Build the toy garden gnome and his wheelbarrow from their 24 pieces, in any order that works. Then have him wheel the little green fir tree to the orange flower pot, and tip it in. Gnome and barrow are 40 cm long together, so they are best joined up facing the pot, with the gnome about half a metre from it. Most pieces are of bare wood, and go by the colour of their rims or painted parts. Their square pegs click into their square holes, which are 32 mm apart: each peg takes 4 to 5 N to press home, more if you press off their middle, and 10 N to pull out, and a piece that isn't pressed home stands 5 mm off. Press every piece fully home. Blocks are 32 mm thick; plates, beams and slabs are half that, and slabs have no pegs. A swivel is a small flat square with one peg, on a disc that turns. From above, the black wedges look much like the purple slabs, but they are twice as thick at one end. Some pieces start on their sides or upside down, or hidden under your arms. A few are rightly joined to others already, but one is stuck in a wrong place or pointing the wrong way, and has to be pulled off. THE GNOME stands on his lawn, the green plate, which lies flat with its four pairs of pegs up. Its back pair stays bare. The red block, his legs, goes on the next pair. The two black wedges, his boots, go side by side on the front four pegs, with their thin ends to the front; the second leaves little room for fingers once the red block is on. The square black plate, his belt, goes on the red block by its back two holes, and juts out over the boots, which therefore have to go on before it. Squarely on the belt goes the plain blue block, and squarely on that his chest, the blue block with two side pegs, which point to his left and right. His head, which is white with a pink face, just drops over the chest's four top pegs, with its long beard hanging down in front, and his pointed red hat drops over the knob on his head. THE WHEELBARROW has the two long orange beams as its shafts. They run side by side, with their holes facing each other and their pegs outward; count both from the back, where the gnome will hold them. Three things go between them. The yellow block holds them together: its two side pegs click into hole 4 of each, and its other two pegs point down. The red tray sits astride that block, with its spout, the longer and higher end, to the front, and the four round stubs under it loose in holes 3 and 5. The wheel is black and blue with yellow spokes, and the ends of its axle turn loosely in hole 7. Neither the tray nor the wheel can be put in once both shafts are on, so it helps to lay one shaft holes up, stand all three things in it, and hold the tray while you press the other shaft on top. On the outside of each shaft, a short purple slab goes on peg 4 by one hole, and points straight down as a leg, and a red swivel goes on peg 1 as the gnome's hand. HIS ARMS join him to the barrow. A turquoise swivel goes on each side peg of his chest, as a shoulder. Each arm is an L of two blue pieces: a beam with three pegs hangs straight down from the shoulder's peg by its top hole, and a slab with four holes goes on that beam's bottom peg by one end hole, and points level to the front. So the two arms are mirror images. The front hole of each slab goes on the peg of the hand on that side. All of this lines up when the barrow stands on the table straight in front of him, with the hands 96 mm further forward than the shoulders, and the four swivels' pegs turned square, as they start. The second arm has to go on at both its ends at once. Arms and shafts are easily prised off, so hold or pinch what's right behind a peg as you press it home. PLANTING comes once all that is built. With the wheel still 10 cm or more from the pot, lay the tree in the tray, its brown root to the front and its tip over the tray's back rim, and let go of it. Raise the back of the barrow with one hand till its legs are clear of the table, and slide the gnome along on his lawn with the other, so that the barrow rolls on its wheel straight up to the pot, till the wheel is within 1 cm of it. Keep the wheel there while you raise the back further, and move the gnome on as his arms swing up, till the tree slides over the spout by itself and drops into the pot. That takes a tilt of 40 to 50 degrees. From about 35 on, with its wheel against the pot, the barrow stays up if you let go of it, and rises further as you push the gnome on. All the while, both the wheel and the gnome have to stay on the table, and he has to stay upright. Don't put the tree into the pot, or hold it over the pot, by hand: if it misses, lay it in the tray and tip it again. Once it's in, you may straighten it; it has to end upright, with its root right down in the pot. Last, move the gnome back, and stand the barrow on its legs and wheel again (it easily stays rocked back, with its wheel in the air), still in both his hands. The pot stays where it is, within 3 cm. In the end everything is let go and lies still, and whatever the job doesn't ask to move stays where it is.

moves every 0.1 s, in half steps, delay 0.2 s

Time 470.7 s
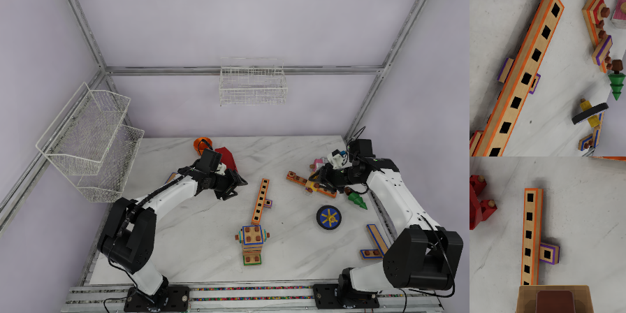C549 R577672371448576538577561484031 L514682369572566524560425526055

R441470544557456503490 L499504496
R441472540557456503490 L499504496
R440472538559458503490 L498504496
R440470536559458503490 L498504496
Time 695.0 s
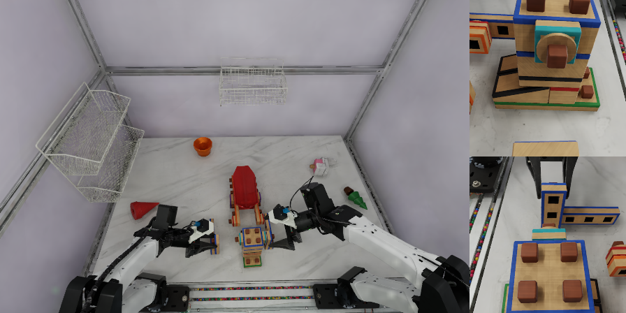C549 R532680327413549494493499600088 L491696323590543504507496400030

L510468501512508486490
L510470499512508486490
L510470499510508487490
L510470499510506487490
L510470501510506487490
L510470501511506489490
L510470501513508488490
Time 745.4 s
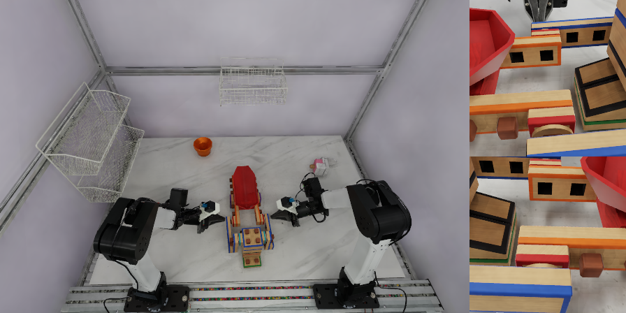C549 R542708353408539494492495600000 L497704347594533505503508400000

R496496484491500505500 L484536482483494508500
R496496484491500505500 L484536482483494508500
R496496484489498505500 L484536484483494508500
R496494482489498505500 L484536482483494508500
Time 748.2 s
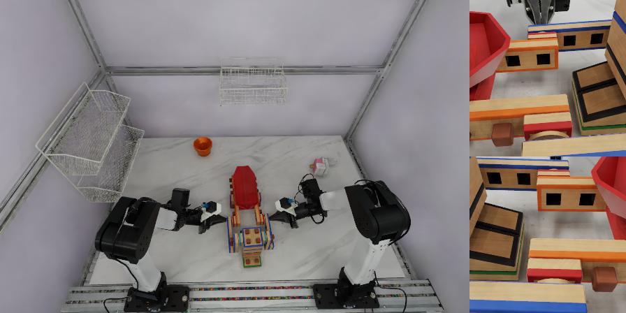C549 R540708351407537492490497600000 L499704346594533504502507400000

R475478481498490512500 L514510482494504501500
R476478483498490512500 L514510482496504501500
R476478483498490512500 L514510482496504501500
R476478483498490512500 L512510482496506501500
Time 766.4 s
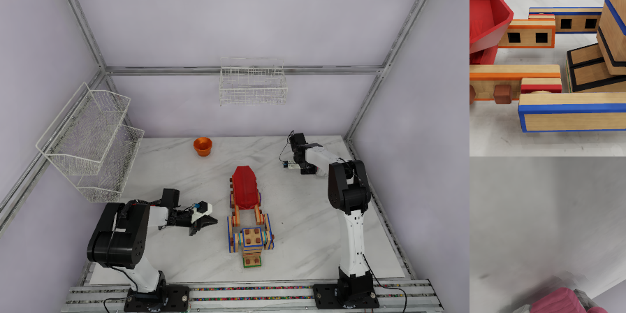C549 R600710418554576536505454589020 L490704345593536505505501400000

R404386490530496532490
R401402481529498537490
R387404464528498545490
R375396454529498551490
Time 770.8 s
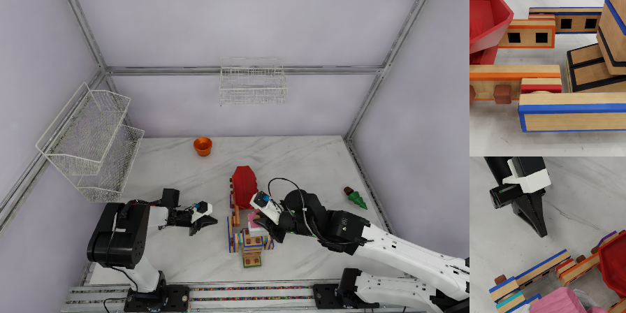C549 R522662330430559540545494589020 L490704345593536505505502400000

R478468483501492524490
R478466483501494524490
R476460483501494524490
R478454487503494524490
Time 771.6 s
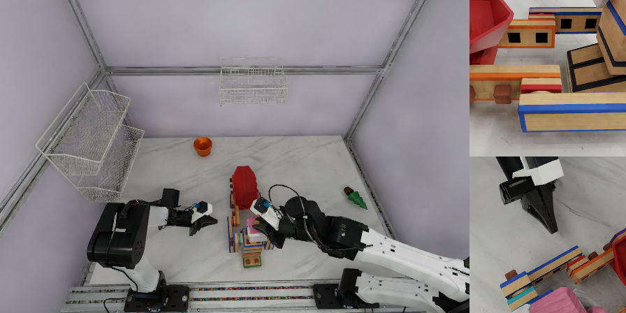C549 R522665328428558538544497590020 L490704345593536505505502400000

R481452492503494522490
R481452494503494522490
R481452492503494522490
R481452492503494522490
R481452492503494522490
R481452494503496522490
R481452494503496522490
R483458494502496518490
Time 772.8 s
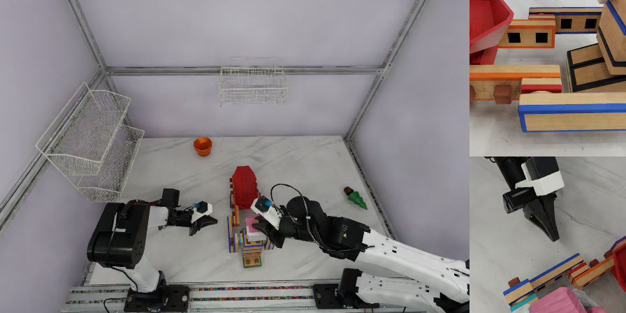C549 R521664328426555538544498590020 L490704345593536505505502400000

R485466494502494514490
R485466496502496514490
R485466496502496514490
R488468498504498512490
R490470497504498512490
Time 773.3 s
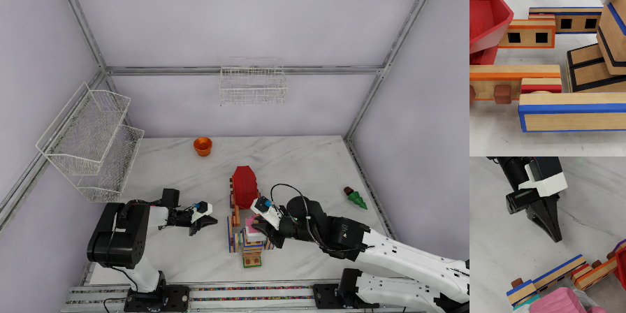C549 R520663327425555537543499590020 L490704345593536505505502400000

R490470497504498512490
R490470497504498512490
R490472497504498512490
R492474497501498510490
R492474497501498510490
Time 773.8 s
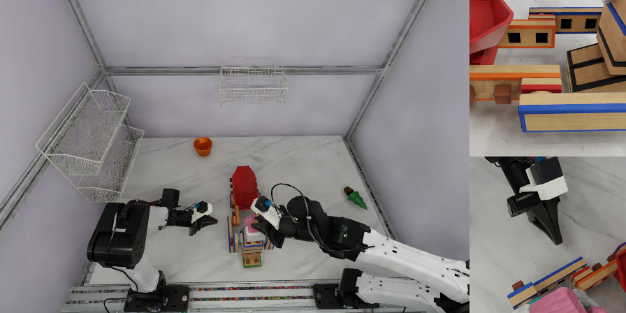C549 R520663327425554537543499590020 L490704345593536505505502400000

R492474497501498510490
R492474497501498510490
R492488497503498510490
R492498499503498510490
R494510499503500510490
R494514499501500506490
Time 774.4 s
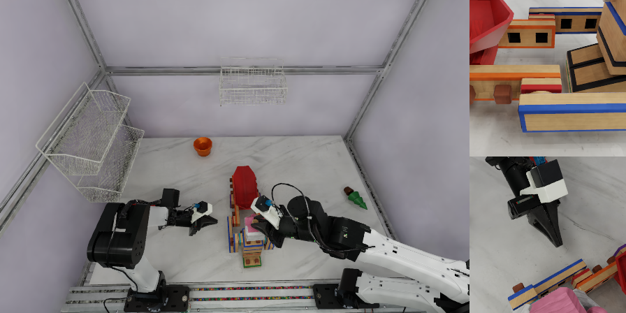C549 R520662327424552538543499590020 L490704345593536505505502400000

R494508497501500506490
R493500495503500508490
R493500493503500508490
R495504495503500506490
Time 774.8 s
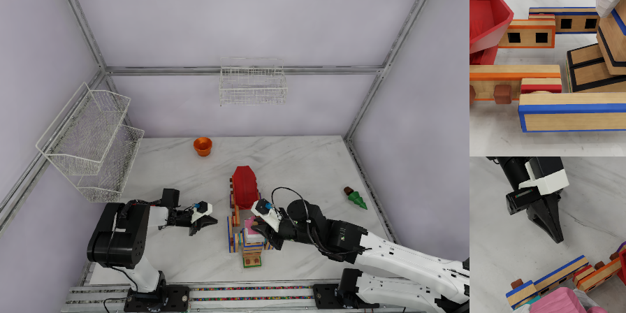C549 R520666327424553537543499590020 L490704345593536505505502400000

R494504499503500506490
R494502499
R496498499
R494492499
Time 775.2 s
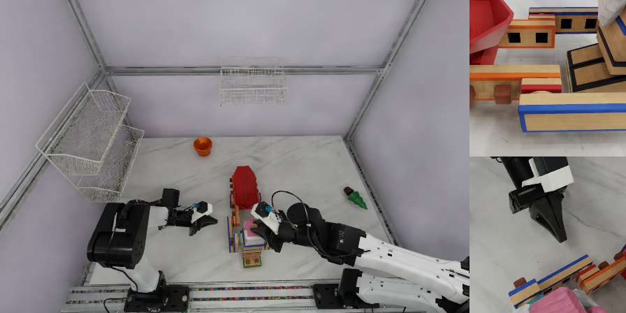C549 R520668326423552537543499590020 L490704345593536505505502400000

R496492499
R496492499
R496494499
R496494499
R496494499
R496494499
R496492499
R496492499
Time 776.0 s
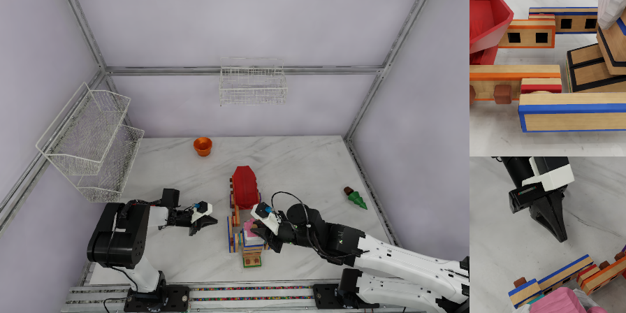C549 R520668326423551537543499590020 L490704345593536505505502400000

R498494500
R498496500
R498496500
R500496500
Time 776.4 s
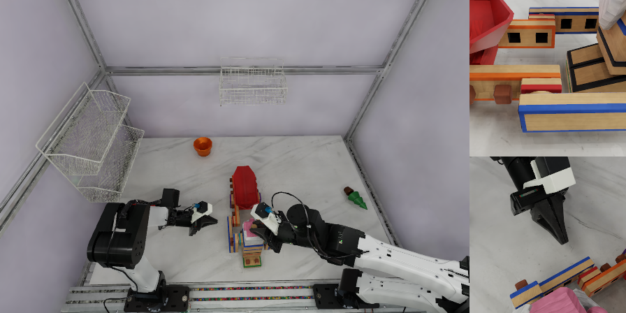C549 R519668326422550537543499590020 L490704345593536505505502400000

hold
R500502502
R500510502
R502514504
R503516506500502502490
R503514508
R501508504
R501502504
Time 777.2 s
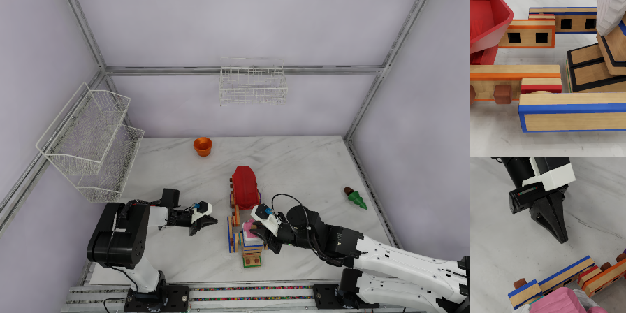C549 R519670326422550538543499590020 L490704345593536505505502400000

hold
hold
R500500502498502500526 L489502522494494513540
R500500502498502500526 L477504541487488526540
R500500502500502500521 L463510557483482539540
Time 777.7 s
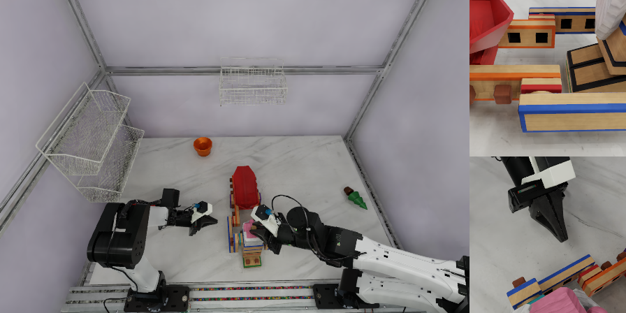C549 R519671326422550538543499590021 L490704345593536505505501400007

R502504502 L455520556476480545540
R504506501 L447532543470478548536
R504508501 L442540534466478551516
R514498496 L437546524462478551500
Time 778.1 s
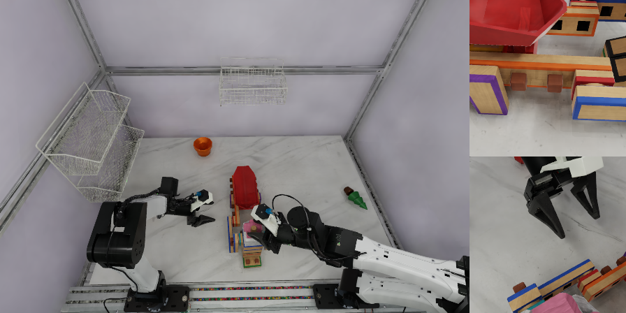C549 R519670326421548538543499590044 L486701355586549511512500401073

R521486491 L432546523462478553500
R538468485 L430542517464480551500
R552454479497500492500 L429538511466480549500
R550458479495500491500 L440536502469484540500
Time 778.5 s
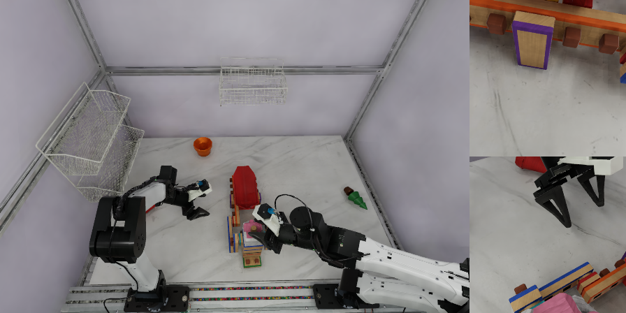C549 R520667326420546539543499590044 L478704363572568512522494403082

R536482485495500489500 L435532498469484542500
R523514491492500485500 L427530499468484547500
R515530494492498483500 L418524503468484550500
R510524497494498487500 L411520501466484553500
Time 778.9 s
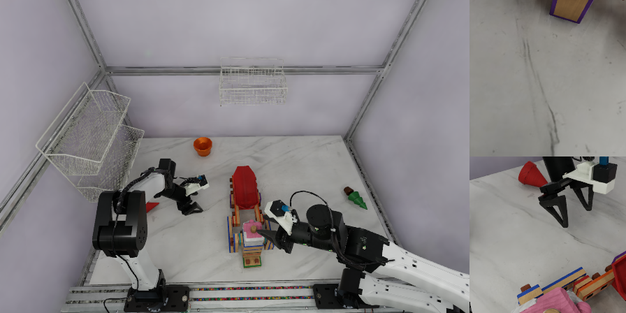C549 R525658323419543540544499590044 L470706366557582509531489406082

R508518497495498489500 L406518492465484555500
R506516497495498491500 L403516486465484557500
R506516497495500491500 L401512481465484557500
R506516497497500490500 L398508477465486557500
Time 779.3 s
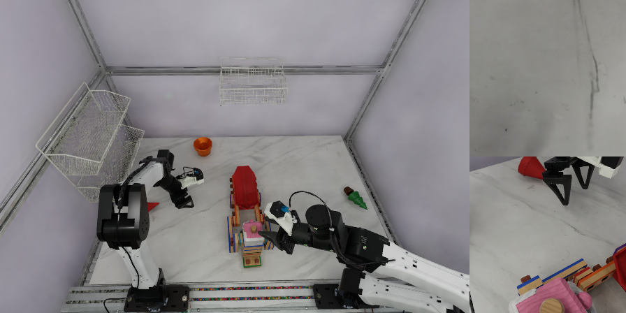C549 R526659323420545539543500590044 L459705370537593504541488410082

R508516497497500490500 L396502475465488557500
R508516499497500490500 L396496473465488559500
R508516501497500490500 L395490469465490559500
R508516499497500490500 L395486467463492559500
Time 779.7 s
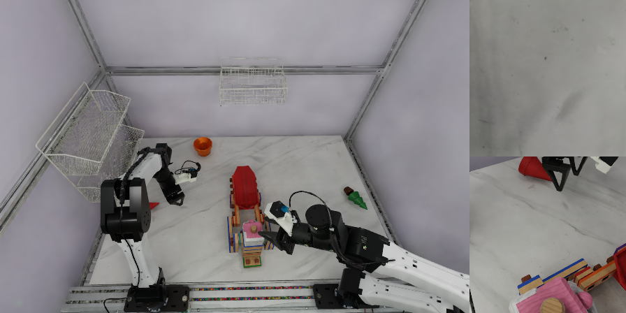C549 R526659323420545539543500590044 L446704372513599496550490414082

R506516497497500490500 L397482465465494557500
R506516497497500490500 L405482466467494555500
R508516499497500490500 L421484466470496546500
R508516501497500490500 L431490468473498540500
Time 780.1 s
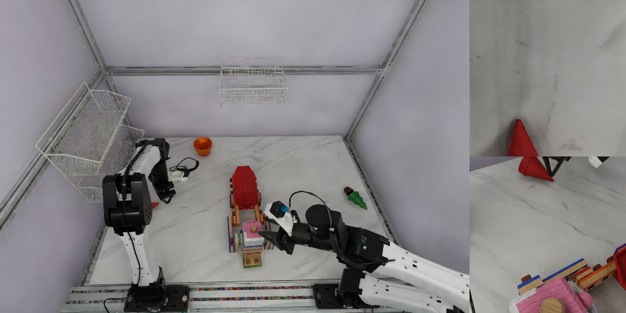C549 R526659323420545539543500590044 L433701371489598486555494417082

R508516499497500490500 L438494472476498535500
R506516497497500490500 L444498473478498531500
R506516497497500490500 L455500478481500525500
R508516499497500490500 L465506480484500520500
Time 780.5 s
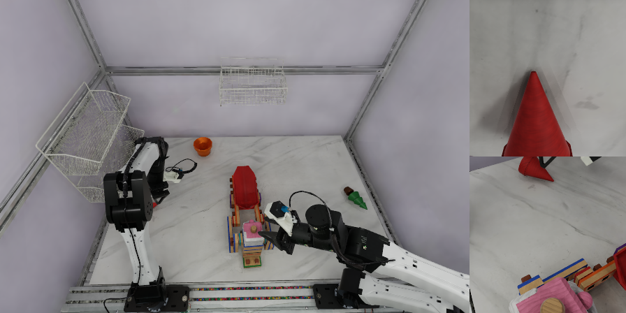C549 R526659323420545539543500590044 L425699369475594478557496418082

R508516501497500490500 L471510481486500516500
R508516499497500490500 L473516481486500516500
R506516497497500490500 L473522481486500514500
R506516497497500490500 L473528481486500514500
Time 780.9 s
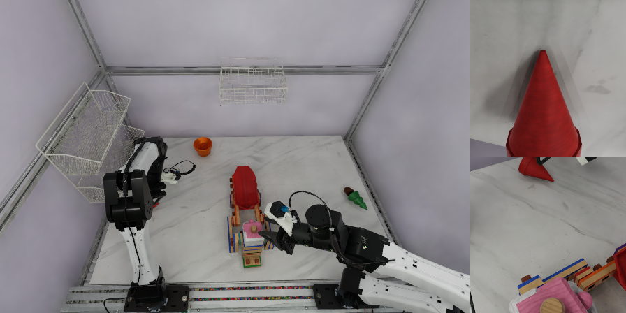C549 R526659323420545539543500590044 L421698369469592476557498418082

R508516499497500490500 L478526483487500512500
R508516501497500490500 L482520484487500512500
R508516499497500490500 L484516486489500509500
R506516497497500490500 L486514486489502509500
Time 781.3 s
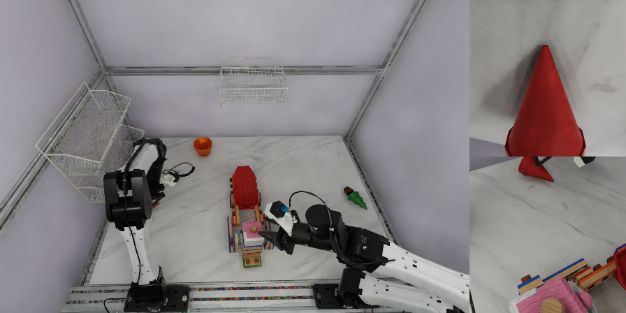C549 R526659323420545539543500590044 L420700368468591475558498418082

R506516497497500490500 L486514486489500509500
R508516499497500490500 L486514486489500509500
R508516501497500490500 L486512486489500509500
R508516499497500490500 L488512485489500509500
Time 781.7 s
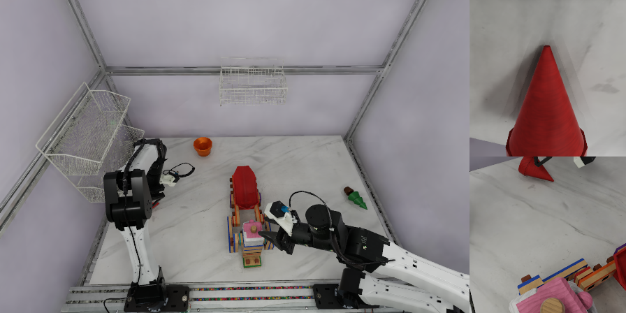C549 R526659323420545539543500590044 L419700368467591475558498418082

R506516497497500490500 L488512485489500507500
R506516497497500490500 L488512485489500507500
R508516499497500490500 L488512485489500507500
R508516501497500490500 L488512485489500507500
R508516501497500490500 L488512485489502507500
R506516497497500490500 L488510485489500507500
R506516497497500490500 L492506487491500505500
R506516497497500490500 L495502491493500505500
R508516501497500490500 L495502491495500505500
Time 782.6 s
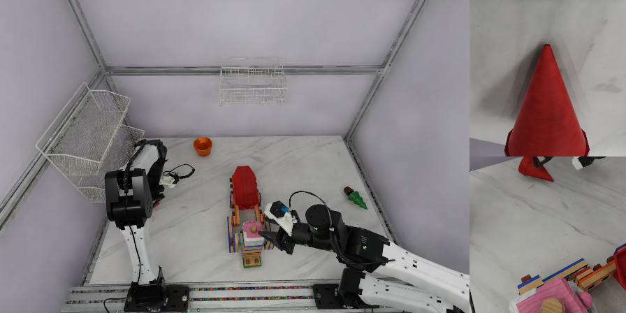C549 R526659323420545539543500590044 L418702367466590473558498418082

R508516501497500490500 L495500491495500505500
R506514499497500490500 L497500490494500503500
R504512499497500492500 L497500490494500503500
R504510499497500492500 L497500490494500503500
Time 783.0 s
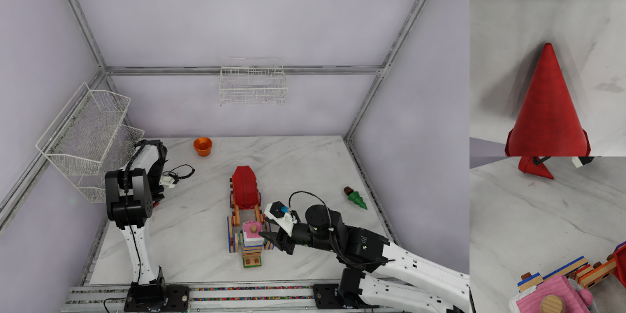C549 R526660323420546539543500590044 L418702367465590473558498418082

R504508499497500494500 L497500490494500503500
R504506499499500494500 L497500490494500503500
R504506499499500494500 L497500490494500503500
R504506499499500494500 L497502490494500503500
R504506499497500494500 L497502492
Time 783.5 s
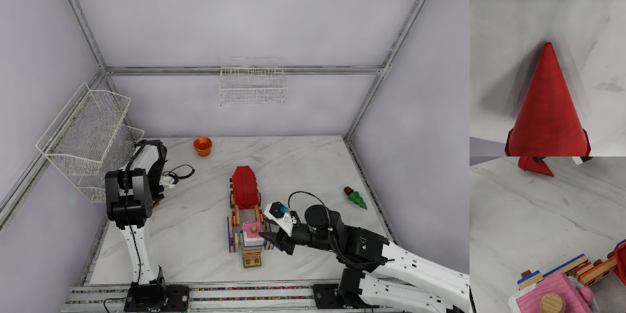C549 R526660323421547538543500590044 L418702367465589472558498418082

R504506499497500494500 L499502494
R504504499
hold
L493522495
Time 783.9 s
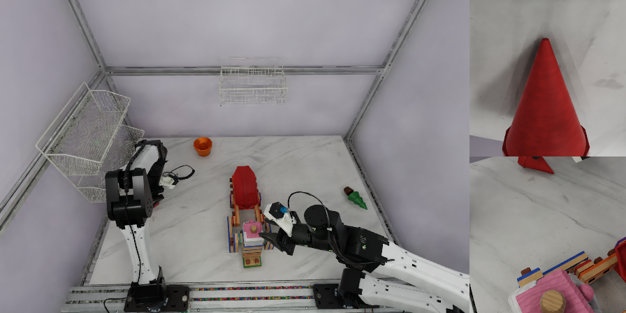C549 R527661323421548538543500590044 L418702367464589471558497418082

L489538491500500500500
L487546494
L486544504
L488536514508502499500
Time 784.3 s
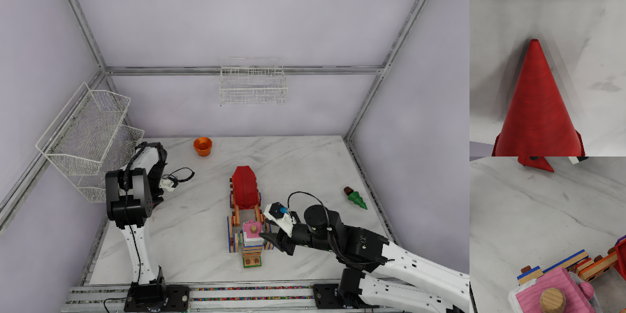C549 R527661323421549538543500590044 L417705364464588469559495419082

L490532513508502499500
L491528511506502499500
L495520511506502499500
L495518511506504499500
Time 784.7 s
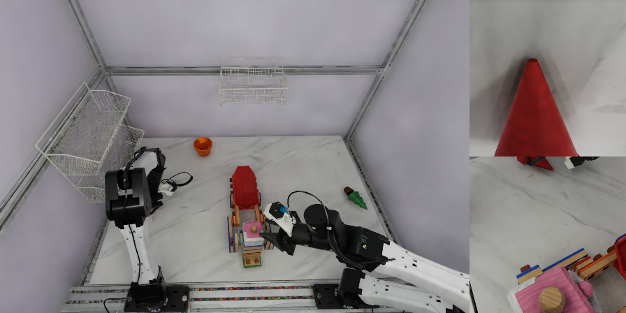C549 R527661323422550538544500590044 L415710363465588469560495420082

L495518509
L495520507
L493520509
L495514509
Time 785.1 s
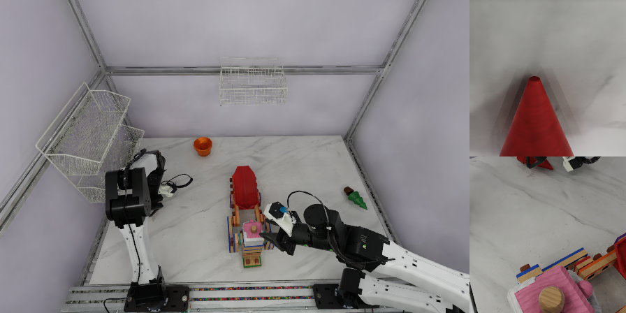C549 R527661323422550538544500590044 L415713363465588469560496420082

L495510511
L497506508
L497504508
L497504508
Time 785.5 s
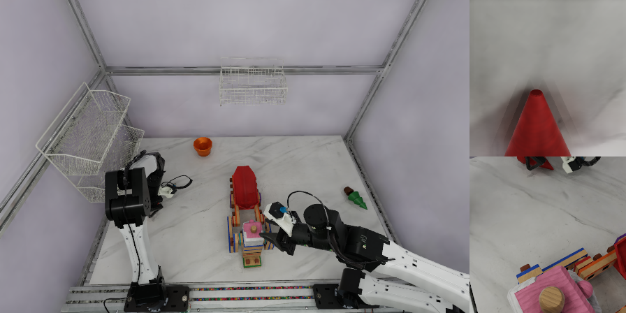C549 R527661323422550538543500590044 L414714363465589470559496420082

L499504508
L497504508
L497502506
L499502508
L499502508
L499502508
L499502508
L499502508
L499502506
L499502504
hold
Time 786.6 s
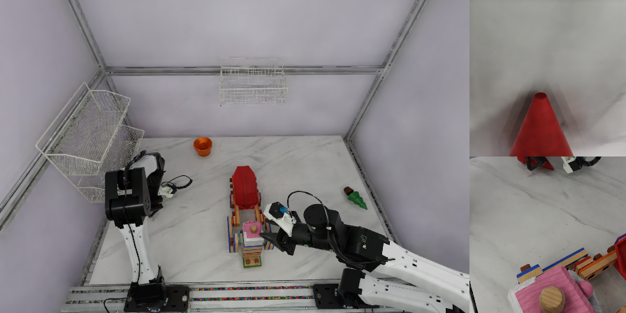C549 R527661323422550538543500590044 L414715363465589471559497419082

hold
hold
hold
L500500500500500500495
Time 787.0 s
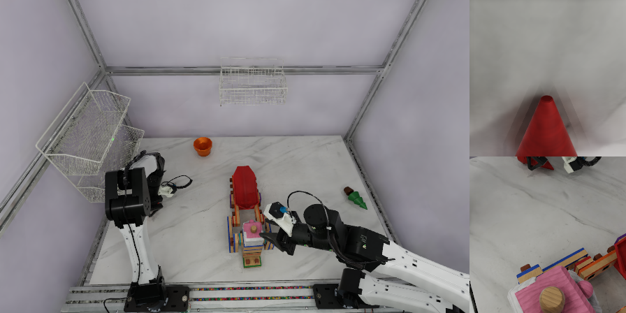C549 R527661323422550538543500590044 L414715364465589472558497419082

L500500500500500500495
L500500500500500500492
L500500500500500500492
L500500500500500500492
L500500500500500500492
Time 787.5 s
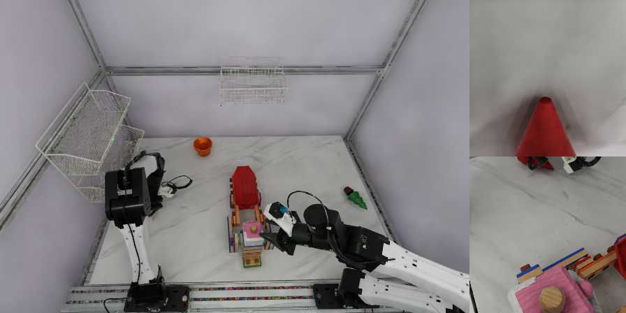C549 R527661323422550538543500590044 L414715364465589472558497419074

L500500500500500500492
L500500500500500500492
L500500500500500500492
L500500500500500500492
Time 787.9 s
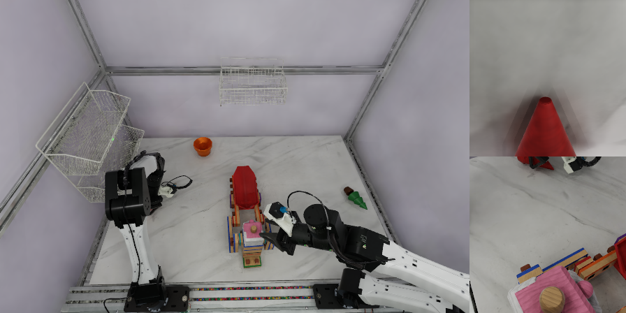C549 R527661323422550538543500590044 L414715364465589472558497419062

L500500500500500500492
L500500500500500500492
L500500500500500500492
L500500500500500500495
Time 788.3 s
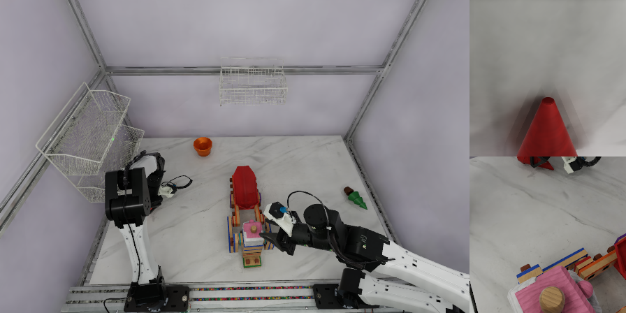C549 R527661323422550538543500590044 L414715364465589472558497419051

L500500500500500500495
L500500500500500500506
hold
hold
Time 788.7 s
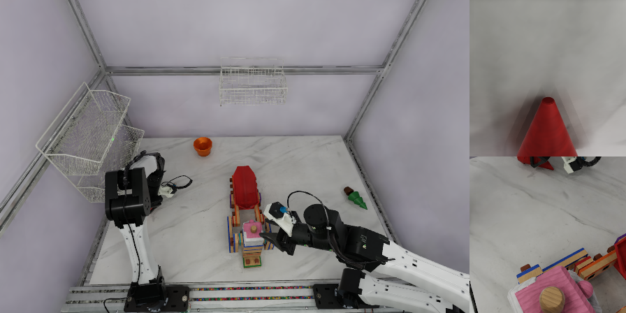C549 R527661323422550538543500590044 L414715364465589472558497419051

hold
R515476506495498493500 L506492501
R530450510488498485500 L512482500
R542436511483496478500 L518476502
R551448491477492475500 L544468500
R561476474470488470500 L571462503
R566490461464488468500 L592456506
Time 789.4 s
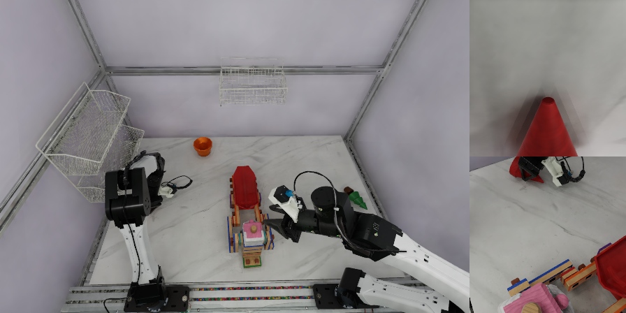C549 R530647328423550539546501589044 L415715363465589471558497419051

R568488451462488471500 L592452506509496495500
R567484441460488475500 L581446506513494492500
R567484437459488479500 L571444505517492490500
R547504444465488482500 L572430513526490485500
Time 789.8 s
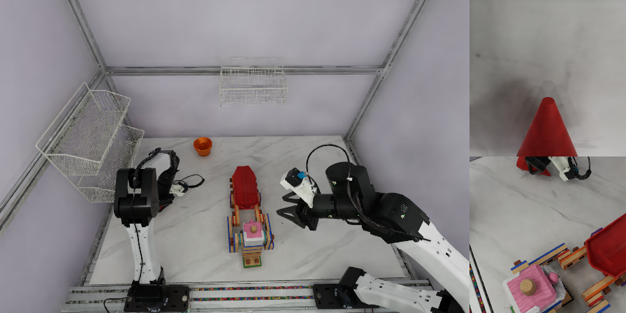C549 R538637328427560533545506589044 L427712365463589472555496417051

R528524452472488485500 L579420522536490479500
R515538460478490487500 L574426523536490479500
R510532468483492490500 L578428524537492475500
R507524477487494492500 L582434528537492473500
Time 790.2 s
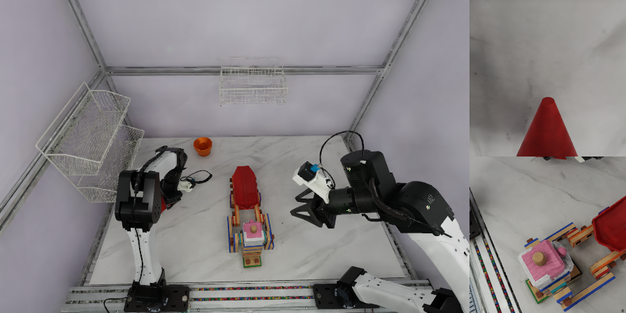C549 R544632324429566526544513589044 L437706366469593480557501418051

R506522481489496493500 L574444525535494473500
R504520483489496493500 L580444526537494471500
R504518483491496493500 L586442525538496467500
R504518483491496493500 L577446522534496469500
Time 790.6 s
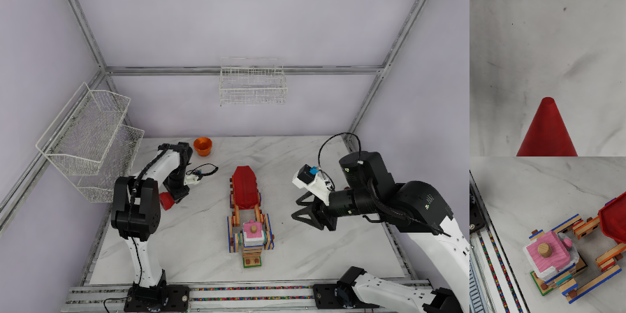C549 R545633323430568523543514589044 L447700369478597493559507420051

R504518483491496495500 L585442521534498467500
R506516483491496495500 L589438521536498463500
R504516483491496495500 L583442520532500466500
R504516483491496495500 L587436517534500463500
